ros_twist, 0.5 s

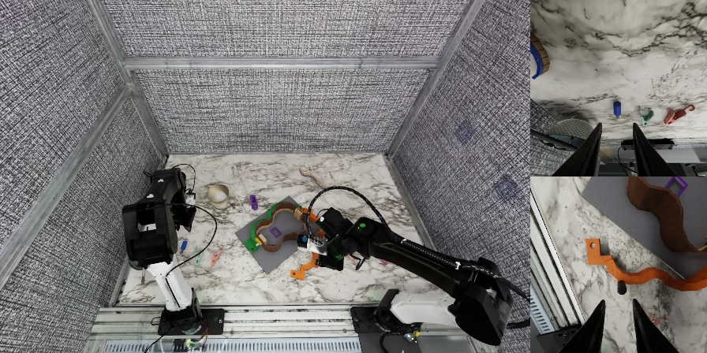R 163 -116 97, 7 25 -97, 96 -26 0, 33. L 294 376 76, -21 5 -98, -14 -99 -2, 39. Camera -127 75 880, 64 -1 -77, -1 -100 0

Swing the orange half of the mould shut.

right_twist: {linear: {x: 0.000, y: 0.000, z: 0.000}, angular: {x: 0.00, y: 0.00, z: 0.00}}
right_gripper: {position: 0.034}
left_twist: {linear: {x: -0.003, y: 0.011, z: -0.006}, angular: {x: 0.01, y: 0.02, z: 0.02}}
left_gripper: {position: 0.040}
